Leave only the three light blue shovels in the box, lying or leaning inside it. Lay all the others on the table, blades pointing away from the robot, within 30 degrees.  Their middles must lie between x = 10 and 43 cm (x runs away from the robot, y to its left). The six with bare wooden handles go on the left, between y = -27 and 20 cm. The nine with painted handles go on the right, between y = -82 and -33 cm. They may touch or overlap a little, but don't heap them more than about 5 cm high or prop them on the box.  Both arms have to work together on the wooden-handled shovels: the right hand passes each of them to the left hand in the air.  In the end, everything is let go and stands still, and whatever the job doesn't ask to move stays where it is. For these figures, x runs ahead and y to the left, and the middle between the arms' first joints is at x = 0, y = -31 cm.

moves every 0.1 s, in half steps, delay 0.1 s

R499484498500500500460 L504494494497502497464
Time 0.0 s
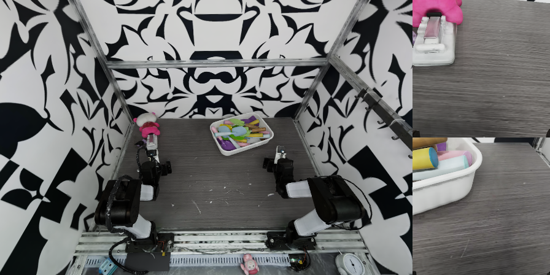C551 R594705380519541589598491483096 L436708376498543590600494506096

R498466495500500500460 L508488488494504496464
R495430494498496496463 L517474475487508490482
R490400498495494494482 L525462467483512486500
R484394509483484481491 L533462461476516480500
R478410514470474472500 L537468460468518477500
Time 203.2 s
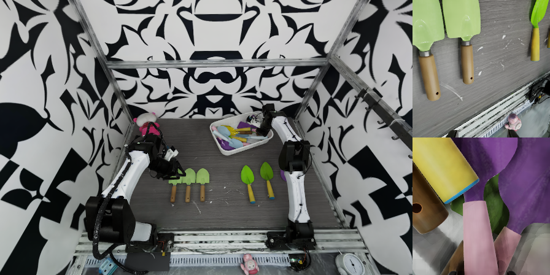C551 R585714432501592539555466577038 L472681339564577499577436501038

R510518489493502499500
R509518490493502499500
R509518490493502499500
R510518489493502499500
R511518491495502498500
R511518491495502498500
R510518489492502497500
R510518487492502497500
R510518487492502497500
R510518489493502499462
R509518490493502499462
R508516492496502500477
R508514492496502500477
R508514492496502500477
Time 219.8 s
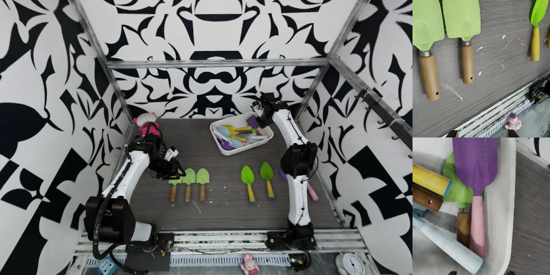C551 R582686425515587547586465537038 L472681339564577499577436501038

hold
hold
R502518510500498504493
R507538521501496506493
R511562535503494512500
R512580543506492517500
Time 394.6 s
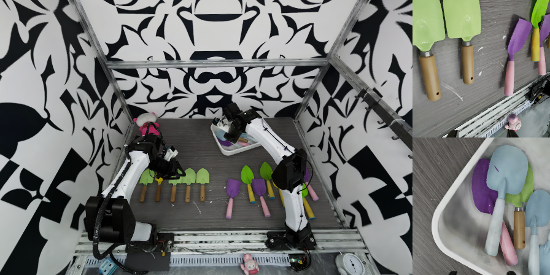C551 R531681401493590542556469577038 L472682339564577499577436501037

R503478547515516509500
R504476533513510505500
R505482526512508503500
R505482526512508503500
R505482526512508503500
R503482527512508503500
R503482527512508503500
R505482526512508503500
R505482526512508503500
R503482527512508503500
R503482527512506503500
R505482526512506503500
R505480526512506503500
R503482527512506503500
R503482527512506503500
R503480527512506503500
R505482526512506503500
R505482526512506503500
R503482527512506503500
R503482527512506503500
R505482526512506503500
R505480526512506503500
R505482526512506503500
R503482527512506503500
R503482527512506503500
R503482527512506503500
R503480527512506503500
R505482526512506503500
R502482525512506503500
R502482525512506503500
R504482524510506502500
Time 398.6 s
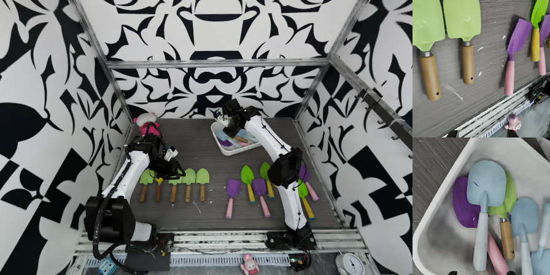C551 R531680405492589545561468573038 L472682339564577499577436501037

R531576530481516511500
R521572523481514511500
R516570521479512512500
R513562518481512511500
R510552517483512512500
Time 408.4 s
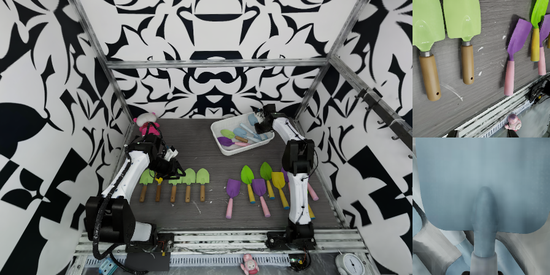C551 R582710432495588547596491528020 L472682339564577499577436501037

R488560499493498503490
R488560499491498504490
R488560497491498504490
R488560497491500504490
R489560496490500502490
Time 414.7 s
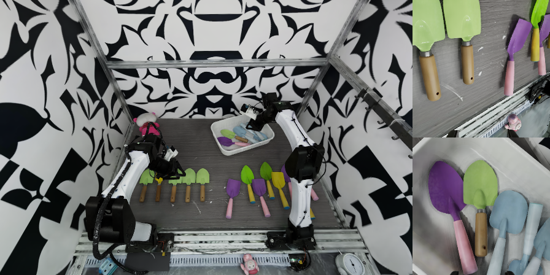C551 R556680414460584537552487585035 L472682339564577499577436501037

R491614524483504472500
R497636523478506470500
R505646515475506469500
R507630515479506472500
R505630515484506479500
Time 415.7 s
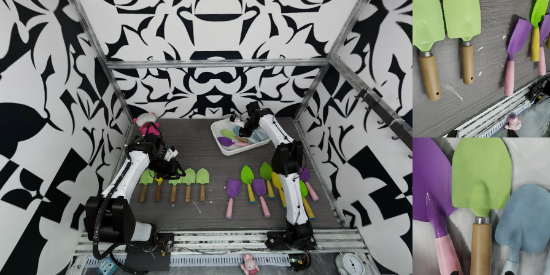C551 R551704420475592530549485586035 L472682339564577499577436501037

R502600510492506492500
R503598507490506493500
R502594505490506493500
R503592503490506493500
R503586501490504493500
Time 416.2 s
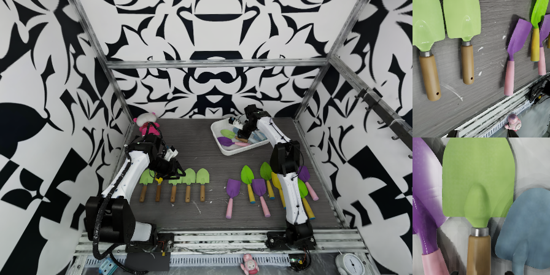C551 R550711423476592531549485586035 L472682339564577499577436501037

R503584501490504493500
R504590498489504494500
R505586498489506494500
R505576498490506493500
R505568496490506493500
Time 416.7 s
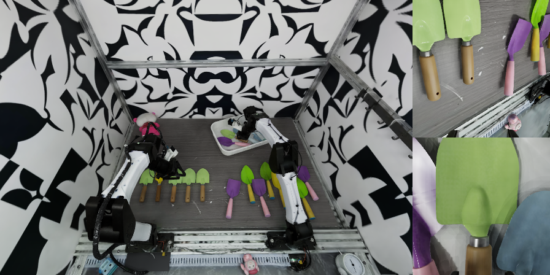C551 R550714424476592531549485586035 L472682339564577499577436501037

R506568495490504493500
R506568493489504494500
R506568495490504493500
R506568493490504493500
R506568495490504493500
R508568492489504494500
R508568492489504494500
R508568492489504494500
R508568492489504494500
R508568492489504494500
R508568492489504494500
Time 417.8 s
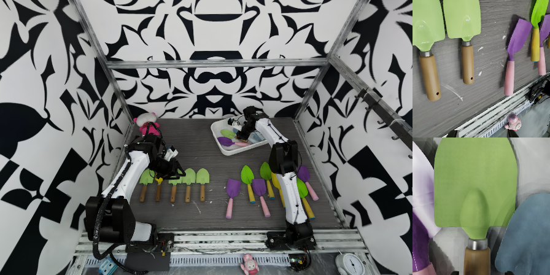C551 R550715424476592531549484586035 L472682339564577499577436501037

R508560492490504493500
R506540493493504494500
R503516497
R500500500500500500500
hold
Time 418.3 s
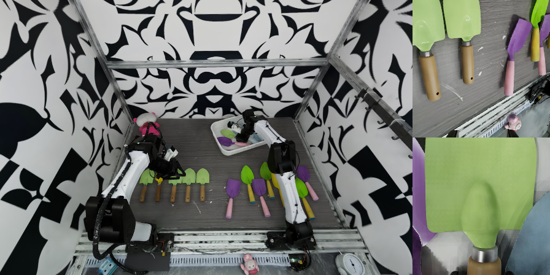C551 R550721423477593528549487586035 L472682339564577499577436501037

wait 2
R499504498500500500465
R498508496500500500465
R498508496500500500478
R498508495500500500478
R500508491497500499478
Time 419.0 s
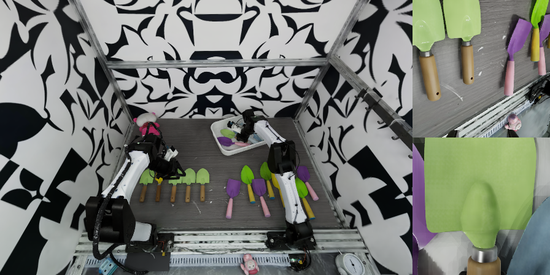C551 R550721424477593529550486586023 L472682339564577499577436501037

R500508491
R501506488
R500506489
R500508489
R500506489
R502506490
R501508488
R501506488
R501508488
R501506488
R502506490
R502506490
R500506489
R501506488
R502506490
R501506488
R500506489
R501508488
R501506488
R501506488
R501506488
R501506488
R499486494
R499466498
R497418503504500500490
R495376509515500504490
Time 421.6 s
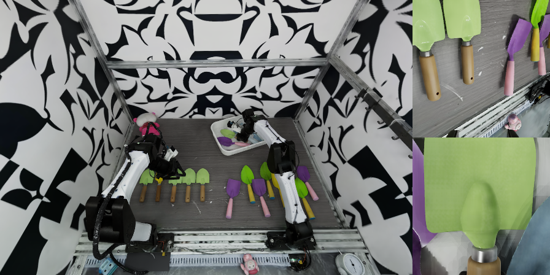C551 R550719424477593528549486586023 L472682339564577499577436501037

R498354481512500503490
R501330458508500503490
R500342465511500504490
R498368481513500505490
R500412491511500504490
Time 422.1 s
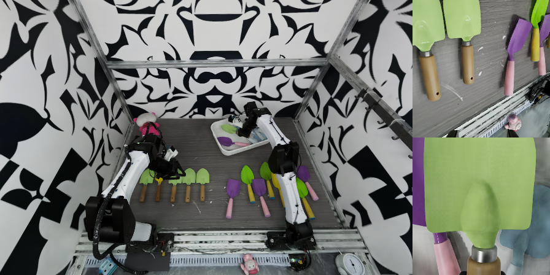C551 R550704420477593529549486586023 L472682339564577499577436501037

R500444496508502503490
R499454498508502503490
R498454501508502503490
R498454501508500503490
R498452501508500503490
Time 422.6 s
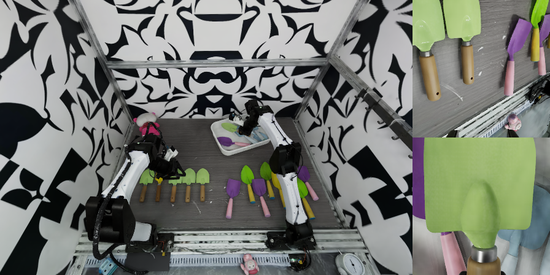C551 R550700419477593529549486586023 L472682339564577499577436501037

R499452503510500502490
R498452505511500504490
R498454505510500502490
R498454505510500502490
R498454505510500502490
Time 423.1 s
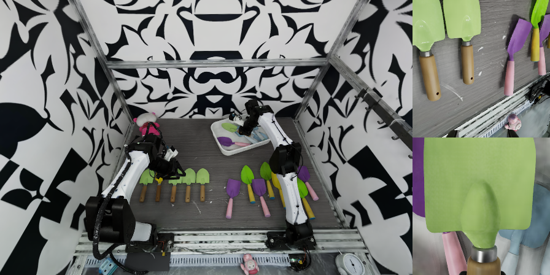C551 R550700419477593529549486586023 L472682339564577499577436501037

R498458505510500502490
R497462503510500502490
R497464503508500503490
R497464503508500503490
R497462503508500503490
R497462503508500503490
R497462503508500503490
R498464505508500503490
R498466505508500503490
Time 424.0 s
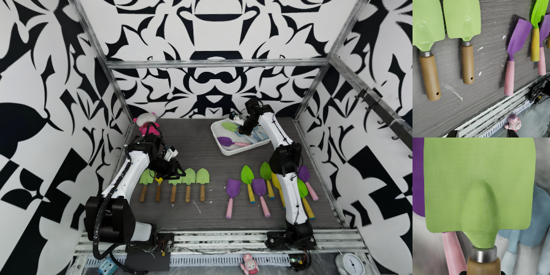C551 R550698419477593529549485586023 L472682339564577499577436501037

R497468503508500503490
R498474501505500502490
R498474501505500502490
R493470494507502506490 L500500500500500500523
R490466487506504508490 L500500500500500500523
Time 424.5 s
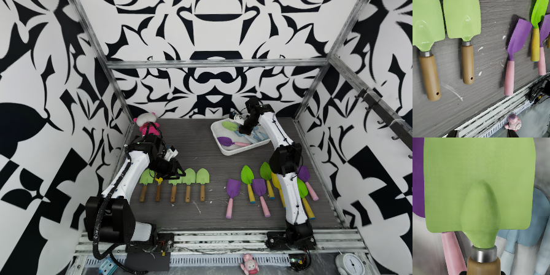C551 R550698419477593530549485586023 L472682339564577499577436501043

R476454465503512523490 L500500500500500500511
R460432454507518534490
R443418436504526553490 L506492495504494494500
R429406433505532566490 L512484488506488489500
R423412431498536575490 L523472479512474473500
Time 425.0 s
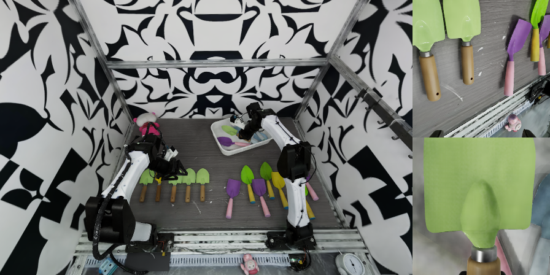C551 R547696407469591526559497581023 L472681339564577500577436502060

R421420435495538581490 L534464474517462460500
R421430437486538583490 L542464477520458452500
R423438436481536585490 L546464490521458449500
R423438436477532585490 L546466506520462447500
R425440435475528586490 L543470514518464448500
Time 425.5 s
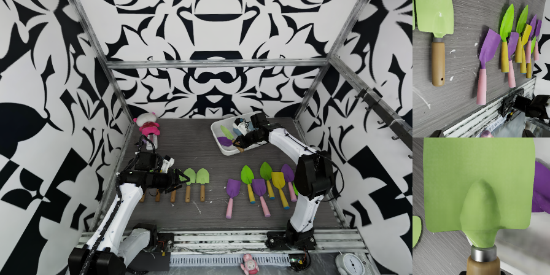C551 R536690389441576527572535561023 L477679330576561523560421509060

R427438434472524585490 L541470514517466451500
R426440432470520586490 L544466515519466450500
R428438431469516584490 L541464519521466453500
R430438431470512581490 L536464521520464456500
R433434433472508576490 L524460529517466464500
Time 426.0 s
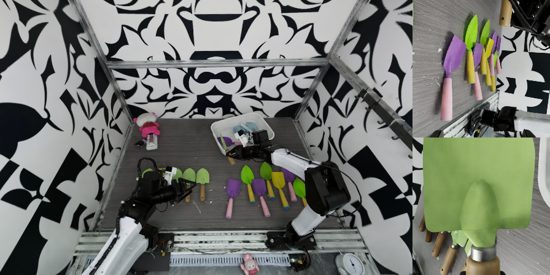C551 R524690371417552523556576532023 L486679325584537539536407510060

R438430435473504573490 L513462534514470472500
R442426434476502568490 L500462535513476479500
R445426430478500564490 L496468530513482485500
R447426430484498557490 L496472521510486489500
R449426431489498553490 L497478517509490491500
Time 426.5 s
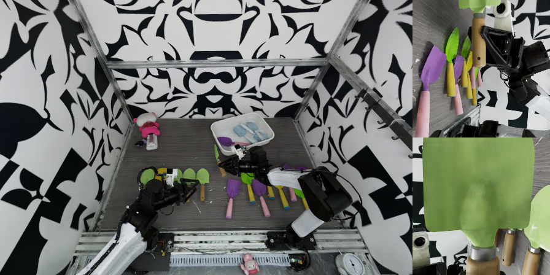C551 R513689355405527516527596504023 L489677327583526549524403510060

R461434447498500540490 L499482512510492493500
R474448461506504528490 L499484512508494494500
R489460485510508517490 L499484512509494496500
R500470500512508512490 L499486512509496496500
R505472506511508510490 L499484512509496496500
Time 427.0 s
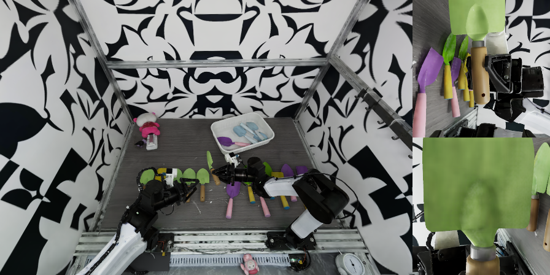C551 R505684344401512512512599496023 L489676327583525550523403510060

R507472506513506510490 L500484511509496496500
R506476504512504508490 L500486509509496496500
R505478502512504508490 L499486512509496496500
R505478502512504508490 L499486512509496496500
R505478502512504508490 L499486512509496496500
R505478502512504508490 L500486511509496496500
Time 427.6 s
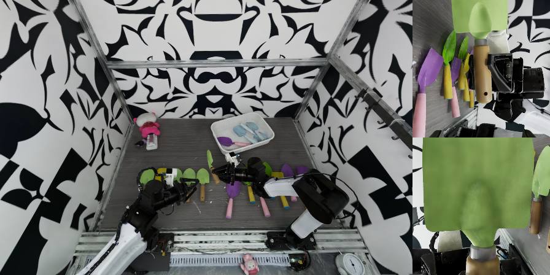C551 R505683344402511513511599496023 L489676327583524550523403510060

R505478502511502506490 L500486509509496496500
R504480500511502506490 L500486509509496496500
R504480500511502506490 L499486512509494496500
R505480502511502506490 L499486512509494496500
R504480500511502506490 L499486512509496496500
R504480500511502506490 L498486510509496496500
R504480500511502506490 L500486509509496496500
R504480500511502506490 L500486509509496496500
R504482500511502504490 L499486512509496496500
R504482500511502504490 L499486512509496496500
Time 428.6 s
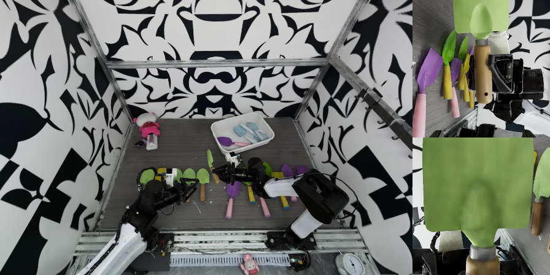C551 R505683344402510514510599497023 L489676327583524551522403510060

R503482501511502504490 L498486510509496496500
R503482501509502505490 L500486509509496496500
R503484501509502505490 L500486509509496496500
R503484501509500505490 L500486509509496496500
R503486501508500503490 L499486512507496497500
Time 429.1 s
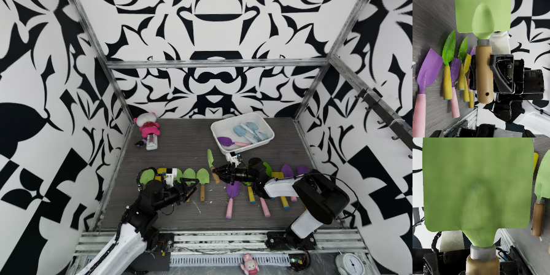C551 R505682345402509515509600498023 L489676327583524551522403510060

R503486501508500503490 L499488512507496497500
R503488501508502503490 L500488509507496497500
R503488501508502503490 L499490507507496497500
R503488501508502503490 L499490507505496498500
R503488501508500503490 L499492507505496498500
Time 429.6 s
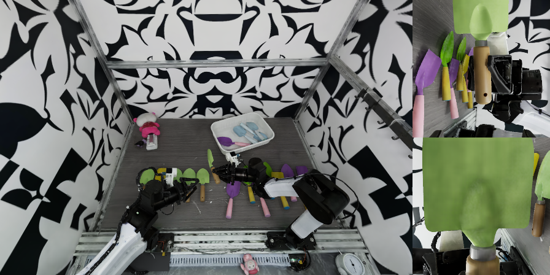C551 R505682345402509515509600498023 L489676328583523551522403509060

R503486501508500503490 L513494510505504496514
R503488501508500503490 L527494512502510495514
R503488501508500503490 L548498514499520494508
R503488501508502503490 L562494512499530492500
R503490501505502502490 L574482513502532490500
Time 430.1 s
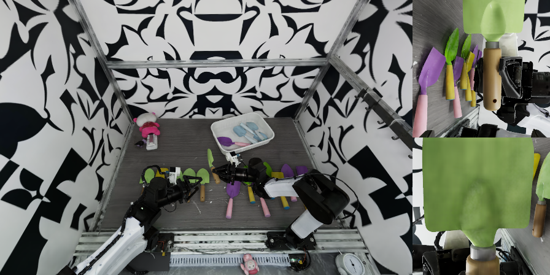C551 R505682345401509515509600499023 L493680329584528546524404513074

R503490501505502502490 L577464516510528487500
R503490501505500502490 L571448517517522484500
R503490501505500502490 L559444520519512483500
R503490501 L549448522517504484500
R503490501 L543456522516500486500
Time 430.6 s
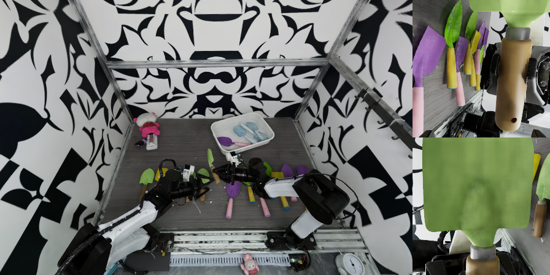C551 R505682345402509515509600499023 L506684331591529530526404514074

R503492501 L535462524515498489500
R503492501 L528464525513496490500
R502494499 L526464524511496491500
R500496500 L525466522511496491500
R500496500 L525468522509496491500
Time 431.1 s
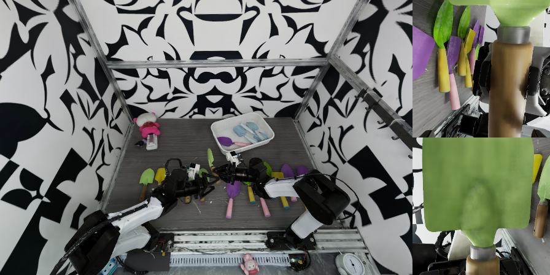C551 R505681345401508515508600499023 L510683332591528530525404512074

R503496501 L525470522509496491500
R503496501 L520470520509496491500
R503496501 L514468518509496491500
R500496500 L509468516509496491500
R500496500 L508468514509496491500
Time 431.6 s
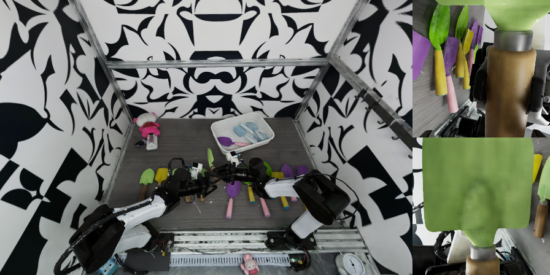C551 R505681345401508515508600500023 L513683333591527530524404512074

L508470514508498492500
L508470512508498492500
L508472512508498494500
L508472512508498494500
L508472512508498494500
L508472512508498494500
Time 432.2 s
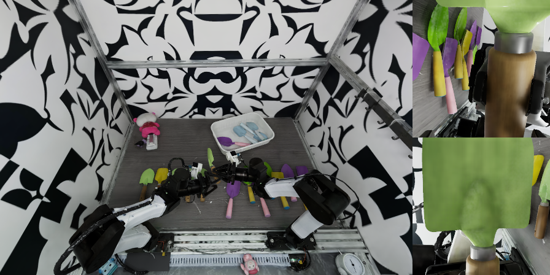C551 R505681345401508515508600501023 L513683333591526531524404512074

L508472512508498494500
L508472512508498494500
L507476510508498494500
L505484506505498496500
L502494504
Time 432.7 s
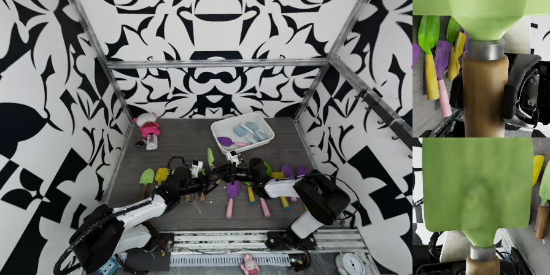C551 R505680345401508515508600501023 L514680334592524532522403509074

hold
hold
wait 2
L501504502500500500460
L498510501500500500460
L498510501500500500460
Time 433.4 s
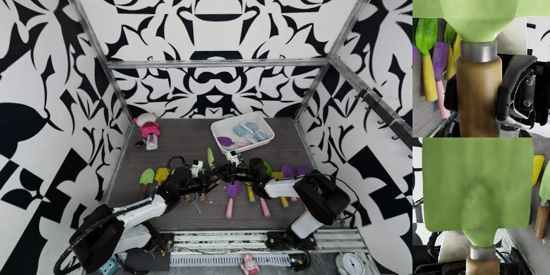C551 R505680345401508515508600501023 L514680334592523532521403509045

L497508499500500500466
L497508497500500500475
L497506497500500500479
L497508497500500500479
L497508497500500500479
L497508499
L497508499
L497508497
